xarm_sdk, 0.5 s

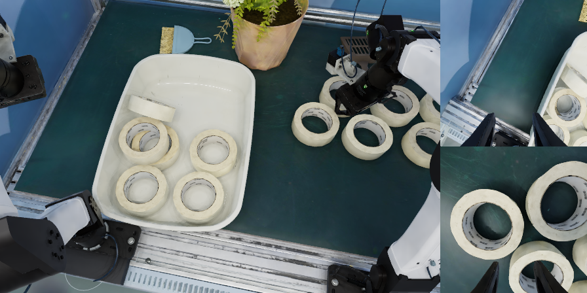R 390 -211 99, 16 15 -98, 65 -76 -1, 37. L 189 420 262, 43 23 -87, 49 -87 1, 42. Camera -117 -1 746, 47 9 -88, 19 -98 0
right.set_servo_cartesian([390.1, -210.8, 99.5, -179.2, -12.8, 40.5])
right.set_gripper_position(333)
left.set_servo_cartesian([188.8, 420.1, 261.6, 179.4, -29.2, 29.3])
left.set_gripper_position(381)

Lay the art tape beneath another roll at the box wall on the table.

right.set_servo_cartesian([372.6, -144.2, 119.5, -179.8, -17.6, 48.4])
right.set_gripper_position(344)
left.set_servo_cartesian([188.8, 420.0, 261.5, 179.3, -29.2, 29.3])
left.set_gripper_position(379)
